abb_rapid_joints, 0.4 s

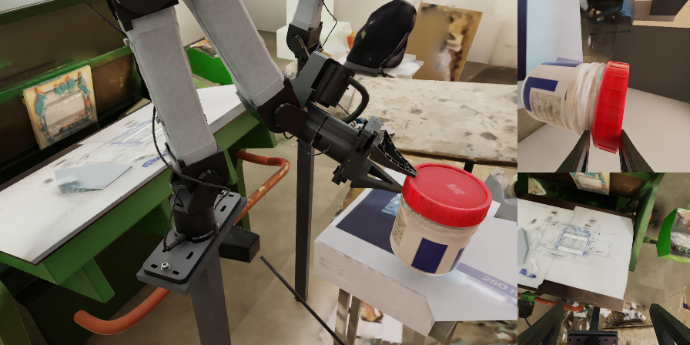R joints -12 77 98 -83 -5 -12, 279 -352 416, 48 0 -88, 2 -100 1, 92. L joints -130 81 17 28 50 -68, -283 170 188, -92 9 -37, -38 -8 92, 32. Camera -283 706 559, 33 -75 -58, -93 -37 -4
T_ROB_R: MoveAbsJ [-11.9,77.3,98.0,-83.0,-5.4,-12.0], vmax, fine, tool0;
T_ROB_R: g_MoveTo 92.2;
T_ROB_L: MoveAbsJ [-129.8,80.7,16.8,28.4,49.8,-68.0], vmax, fine, tool0;
T_ROB_L: g_MoveTo 31.9;

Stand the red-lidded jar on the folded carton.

T_ROB_L: MoveAbsJ [-129.6,75.1,20.2,27.6,53.2,-68.7], vmax, fine, tool0;
T_ROB_L: g_MoveTo 10.4;
